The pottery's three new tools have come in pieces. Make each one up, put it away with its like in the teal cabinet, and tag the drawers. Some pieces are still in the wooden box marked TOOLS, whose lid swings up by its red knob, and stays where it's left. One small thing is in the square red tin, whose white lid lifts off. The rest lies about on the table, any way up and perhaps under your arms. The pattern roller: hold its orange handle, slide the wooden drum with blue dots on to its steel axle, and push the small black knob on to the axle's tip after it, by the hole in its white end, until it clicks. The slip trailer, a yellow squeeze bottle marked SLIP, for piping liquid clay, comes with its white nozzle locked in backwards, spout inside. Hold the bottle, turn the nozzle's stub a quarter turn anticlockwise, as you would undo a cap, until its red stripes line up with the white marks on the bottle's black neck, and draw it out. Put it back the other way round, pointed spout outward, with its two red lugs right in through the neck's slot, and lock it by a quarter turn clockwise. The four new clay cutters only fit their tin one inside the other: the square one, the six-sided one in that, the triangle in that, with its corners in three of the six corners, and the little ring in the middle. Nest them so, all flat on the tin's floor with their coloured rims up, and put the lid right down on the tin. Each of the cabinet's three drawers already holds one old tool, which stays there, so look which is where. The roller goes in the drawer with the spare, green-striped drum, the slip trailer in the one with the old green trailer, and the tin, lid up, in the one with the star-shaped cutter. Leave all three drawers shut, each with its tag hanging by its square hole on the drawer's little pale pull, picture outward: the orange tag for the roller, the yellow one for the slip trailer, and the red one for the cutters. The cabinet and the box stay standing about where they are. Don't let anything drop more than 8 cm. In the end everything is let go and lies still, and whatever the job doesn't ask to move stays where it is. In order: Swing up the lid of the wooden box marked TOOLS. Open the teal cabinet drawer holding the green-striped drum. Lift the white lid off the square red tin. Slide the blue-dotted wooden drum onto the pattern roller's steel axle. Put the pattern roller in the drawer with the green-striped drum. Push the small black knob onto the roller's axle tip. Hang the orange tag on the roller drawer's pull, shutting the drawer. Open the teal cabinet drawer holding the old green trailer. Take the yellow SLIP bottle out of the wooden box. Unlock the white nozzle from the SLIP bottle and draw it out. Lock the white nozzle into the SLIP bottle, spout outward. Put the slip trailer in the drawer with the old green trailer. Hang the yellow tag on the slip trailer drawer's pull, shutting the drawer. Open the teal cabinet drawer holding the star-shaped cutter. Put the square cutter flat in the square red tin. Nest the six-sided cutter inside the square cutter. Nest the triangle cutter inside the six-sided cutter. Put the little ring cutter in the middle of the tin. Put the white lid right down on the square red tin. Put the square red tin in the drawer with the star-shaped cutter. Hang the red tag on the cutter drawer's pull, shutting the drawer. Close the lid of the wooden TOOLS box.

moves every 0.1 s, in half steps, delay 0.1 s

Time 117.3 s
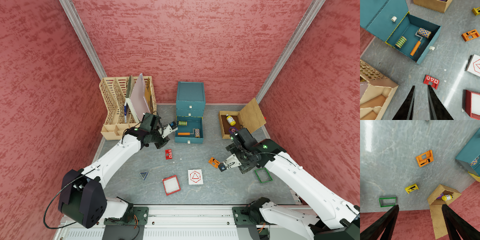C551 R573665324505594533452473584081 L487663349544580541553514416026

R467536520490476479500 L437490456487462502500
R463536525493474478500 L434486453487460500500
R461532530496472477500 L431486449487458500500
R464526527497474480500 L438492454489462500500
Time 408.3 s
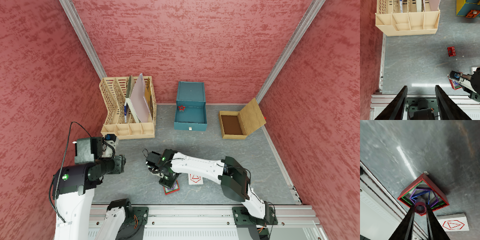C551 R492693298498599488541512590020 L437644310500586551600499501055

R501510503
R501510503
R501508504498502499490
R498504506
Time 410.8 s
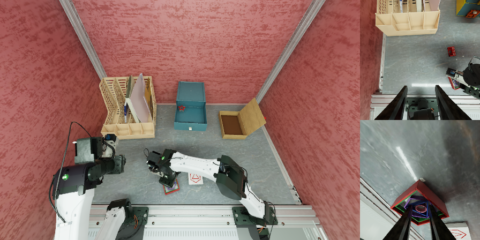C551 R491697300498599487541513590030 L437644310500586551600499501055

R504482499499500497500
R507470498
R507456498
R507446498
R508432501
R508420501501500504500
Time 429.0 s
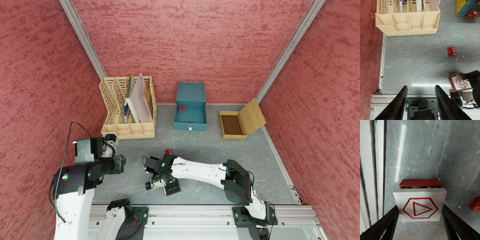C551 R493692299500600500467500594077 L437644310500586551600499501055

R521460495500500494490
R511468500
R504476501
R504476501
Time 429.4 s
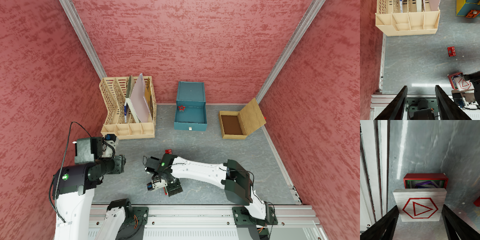C551 R495691298505600498467503594077 L437644310500586551600499501055

R504476501
R504476501
R504476501
R504476501
R504476501
R502478501
R499480502
R497484501
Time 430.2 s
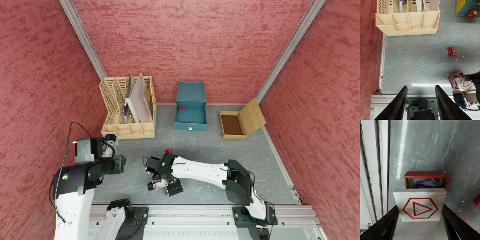C551 R496690298505600499467503594077 L437644310500586551600499501055

R496490501
R496496501
hold
hold
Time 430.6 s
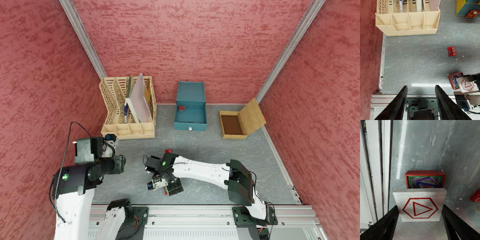C551 R496688298504600500467502594077 L437644310500586551600499501055

hold
R492504499
R489506496
R487512495
R486520491
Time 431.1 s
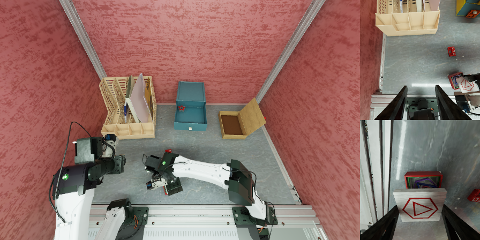C551 R495687299503600500468501595077 L437644310500586551600499501055

R490526492
R492532497
R496540501498498495490
R497544503498498493490
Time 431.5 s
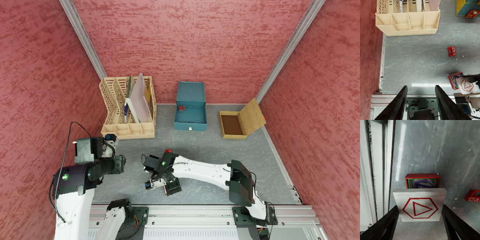C551 R493686299501600501468500595077 L437644310500586551600499501055

R497542503498498493490
R497542503498498493490
R497538501498498495490
R496534501
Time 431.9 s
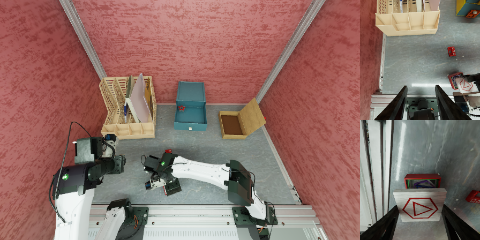C551 R493687299502600501468500595077 L437644310500586551600499501055

R497534501
R497534501
R497530501
R500522500
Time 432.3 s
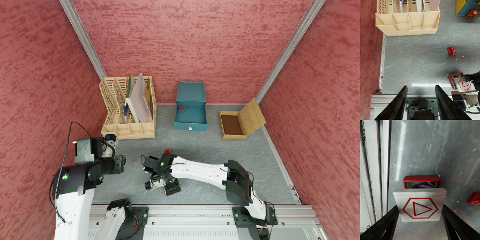C551 R493689299503600500468501595077 L437644310500586551600499501055

R500510500
hold
hold
R503500497
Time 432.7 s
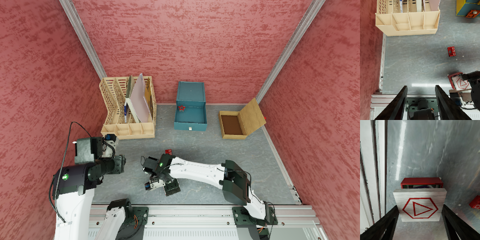C551 R492691299503600500467501594077 L437644310500586551600499501055

R503502497
R503502497
R503502499
R503500499
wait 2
R501502498
R500504500
R499506502
R497508503
R495510502
R495512502
R492510504
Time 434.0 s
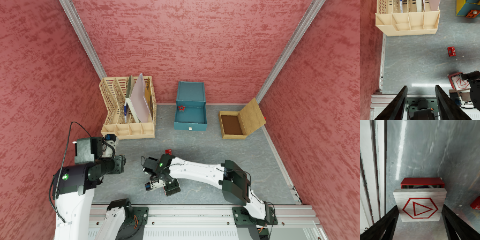C551 R493692299504600500467501594077 L437644310500586551600499501055

R490508503
R490510505501500504490
R488510504504500508490
R490512503503500510490
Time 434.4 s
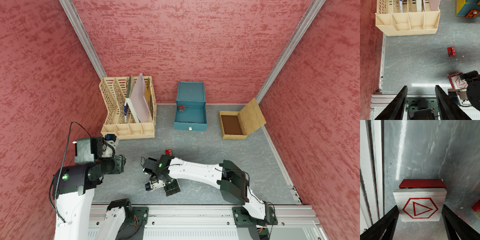C551 R492693299504600500467502594077 L437644310500586551600499501055

R497514501504500508490
R498512506504500506490
R498512506506500502490
R498512506
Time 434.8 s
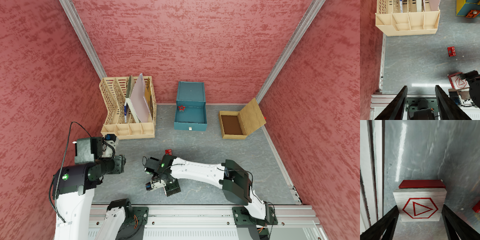C551 R492694299501600499467501594077 L437644310500586551600499501055

R498512506
R498512506
R498512506
R498512506
R498512506
R498512506
R498512506
R498512506
R498512506
R498512506
R501504503503500499490
R506498502
R504490501501500498490
R502482501
R499476502
R495470502
R495472502
R495478502
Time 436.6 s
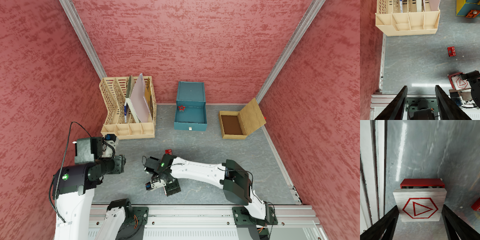C551 R492692299501600499467501594077 L437644310500586551600499501055

R509480499
R517474495499500496490
R518468496502500494490
R521460495
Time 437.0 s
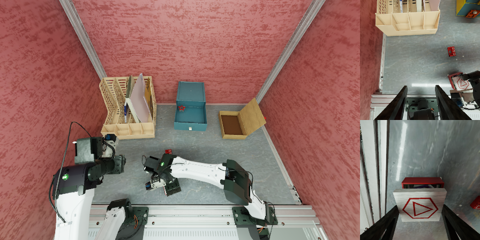C551 R493691299503600499467502594077 L437644310500586551600499501055

R513466498
R506472500
R501478503505500504490
R501476503505500504490
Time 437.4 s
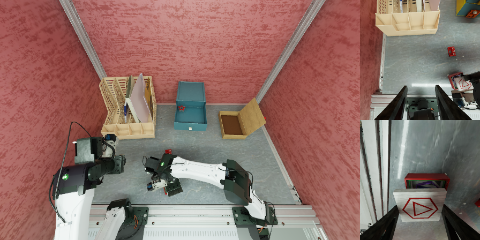C551 R496691298506600497467504594077 L437644310500586551600499501055

R499474502504500506490
R499474504504500506490
R499474504504500506490
R497474503504500506490
R497474503504500506490
R499476504504500506490
R499480504505500504490
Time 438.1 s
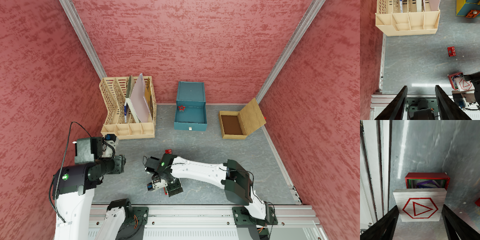C551 R496690298505600498467504594077 L437644310500586551600499501055

R499490502
hold
R501504498
R501504498
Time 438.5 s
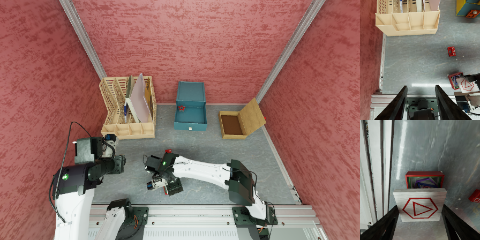C551 R495687298503600500467501594077 L437644310500586551600499501055

R501504498
R501504496
R501504498
R501504498
R501504498
R501504498
hold
R496508499
R492510497
R489512496
R486516497
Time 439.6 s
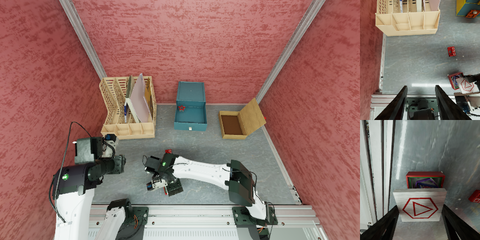C551 R495687298503600500466501594077 L437644310500586551600499501055

R485518501
R487520506
R488518510
R487518512
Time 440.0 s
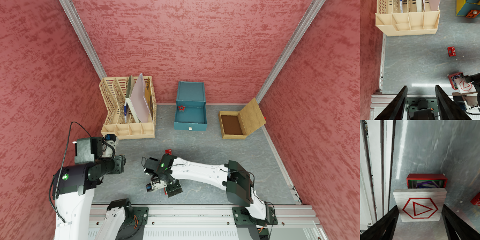C551 R495689297505600500466502594077 L437644310500586551600499501055

R487514512
R487512512
R485508512
R485508512
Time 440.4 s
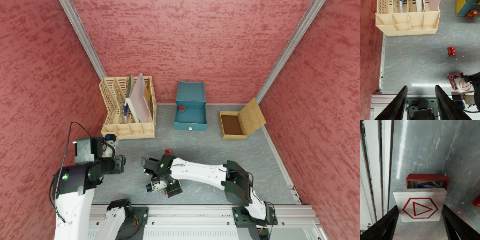C551 R495690297505600499466502594077 L437644310500586551600499501055

R485508512
R487508512
R490508509
R493504506
R495502502
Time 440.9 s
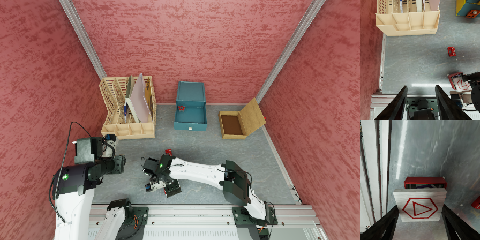C551 R493691298504600500466502594077 L437644310500586551600499501055

hold
hold
hold
hold
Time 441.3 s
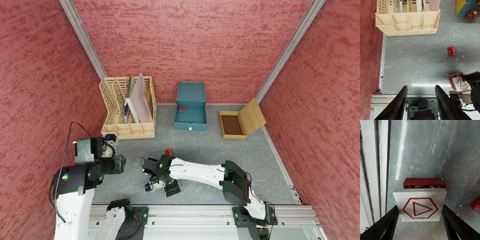C551 R493691298504600500466501594077 L437644310500586551600499501055

R501502503
R501504504500502500490
R498506506
R498506506
R498506506
R496506505
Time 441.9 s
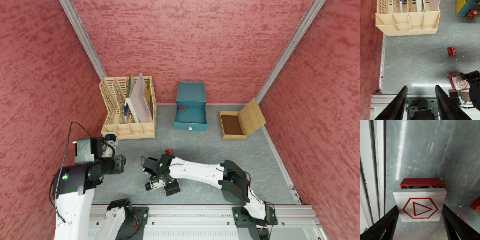C551 R493692299504600500467501594077 L437644310500586551600499501055

R496506505
R494506504
R493506502501500503490
R493508502502500505490
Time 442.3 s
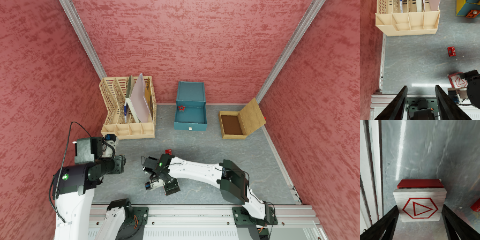C551 R492693300504600500467501594077 L437644310500586551600499501055

R497510501504500508490
R503514499504500508490
R505508498502500505490
R505506498
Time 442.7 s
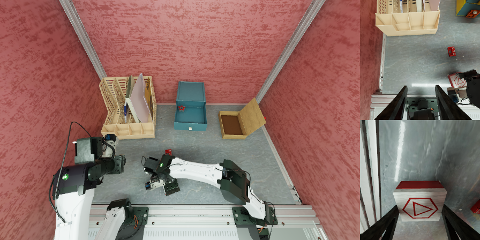C551 R492694300501600501467500594077 L437644310500586551600499501055

R505506498
R505506498
R505506498
R505506498
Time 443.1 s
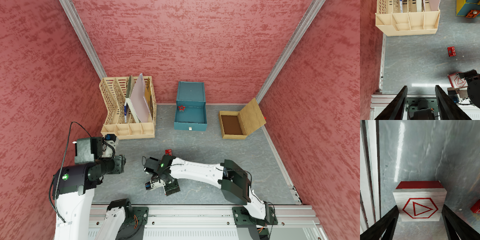C551 R492694300500600501467499594077 L437644310500586551600499501055

R505506498
R505506498
R505506498
R504506499
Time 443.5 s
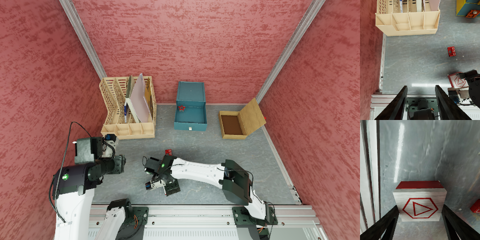C551 R492694300499600501467498595077 L437644310500586551600499501055

R504506499
R504506499
R505506498
R505506498499500497517
R505506498499500497517
R504506499499500497515
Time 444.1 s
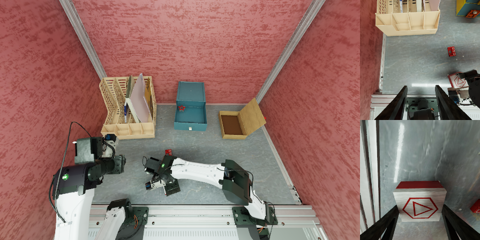C551 R492695300500600501467499595085 L437644310500586551600499501055

R497496501
R495492502
R494490500
R498480499
R503470499499500497500
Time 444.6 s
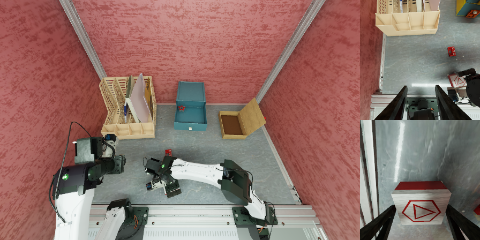C551 R492696300500600501467499595092 L437644310500586551600499501055

R506460500
R508452501
R515446501500500500500
R518438502
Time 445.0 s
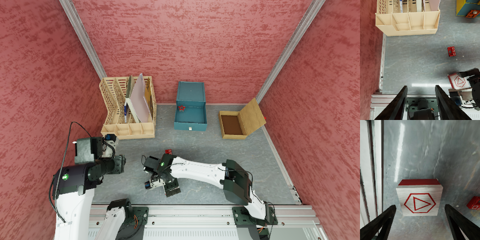C551 R492691300500600501467499595092 L437644310500586551600499501055

R516446504
R508450503
R506460500
R504464499502498505500
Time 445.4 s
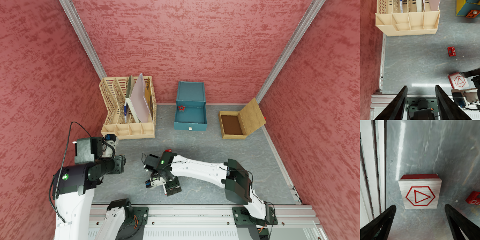C551 R493689300503600500468501595092 L437644310500586551600499501055

R502464501502498507500
R502464501504498508500
R500468500502498507500
R500478500
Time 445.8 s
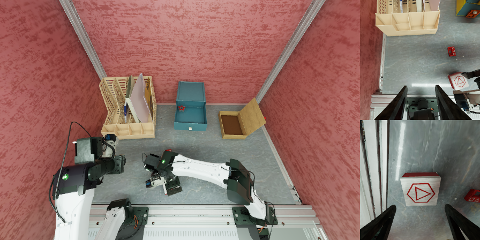C551 R494686300501600501468499595092 L437644310500586551600499501055

R502496501
R500504500
R500506500
R500506500
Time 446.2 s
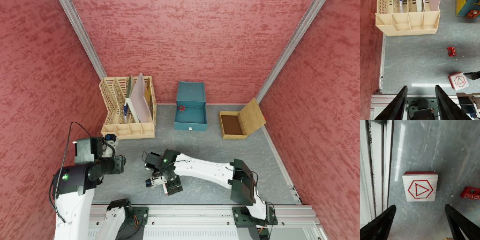C551 R494683300500600501467498595092 L437644310500586551600499501055

R498506499
R498506499
R498506499
R498506499
R498506499
R498504499
R511498504502516505500 L515510499503516499538
R524490509502530511500 L533518497505530498538
R552478510503544514500 L550534493507544498519
R565456513506552519500 L563542491508552496500
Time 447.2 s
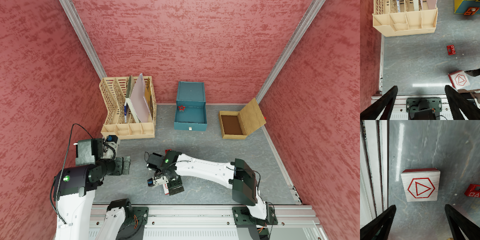C551 R498685301501600501474499596092 L439646309503586551600499495092

R541456511508540520500 L550530497508542496500
R542460509506540517500 L550528497508540495500
R548472509505542515500 L554528498511542493500
R547484505503534510500 L548526496509536493500
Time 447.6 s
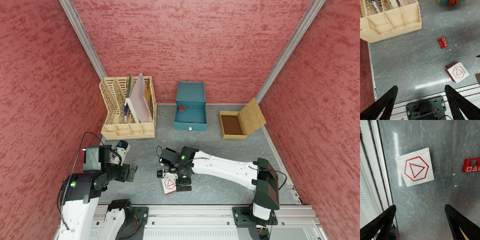C551 R507679302494600504494495600092 L446652307514585550597499474092

R555474507507538511500 L551528495509538493500
R558470511508542514500 L555530495511542493500
R550478508507536511500 L549526494509536493500
R555474512509538512500 L551526493509538493500
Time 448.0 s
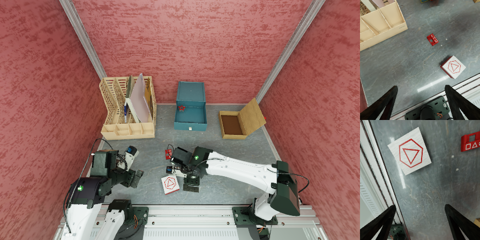C551 R517676302492600506511495599092 L453658305525584548590499457092

R560474511509542512500 L557528495512542491500
R552482508508534507500 L548524496509536493500
R557476512509538510500 L551526493510538491500
R566476511509542510500 L557526495512542490500
